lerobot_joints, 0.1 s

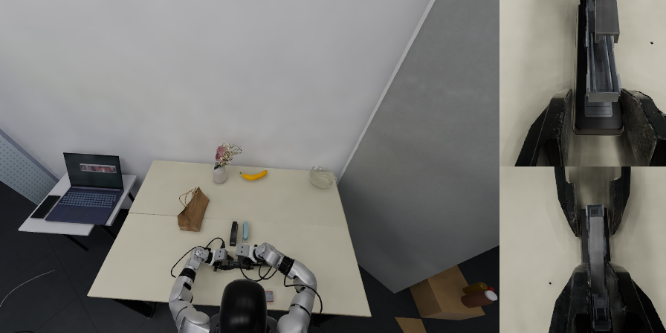R joints -72 -36 57 -1 40 55 42, 279 22 64, 1 58 -81, 100 -5 -3, 9. L joints -41 38 -32 38 -19 -13 -75, 282 72 9, -2 -86 -50, -100 1 1, 32. Camera -59 -4 1057, 68 2 -74, 5 -100 2
{"right_j1.pos": -72.2, "right_j2.pos": -35.9, "right_j3.pos": 57.5, "right_j4.pos": -1.4, "right_j5.pos": 40.2, "right_j6.pos": 54.6, "right_j7.pos": 42.1, "right_grip.pos": 11, "left_j1.pos": -41.4, "left_j2.pos": 38.3, "left_j3.pos": -31.7, "left_j4.pos": 37.7, "left_j5.pos": -19.0, "left_j6.pos": -12.5, "left_j7.pos": -75.2, "left_grip.pos": 39}

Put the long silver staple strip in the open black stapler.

{"right_j1.pos": -72.2, "right_j2.pos": -34.0, "right_j3.pos": 58.3, "right_j4.pos": 0.1, "right_j5.pos": 38.8, "right_j6.pos": 52.4, "right_j7.pos": 42.1, "right_grip.pos": 0, "left_j1.pos": -41.4, "left_j2.pos": 38.3, "left_j3.pos": -31.7, "left_j4.pos": 37.7, "left_j5.pos": -19.0, "left_j6.pos": -12.5, "left_j7.pos": -75.2, "left_grip.pos": 0}
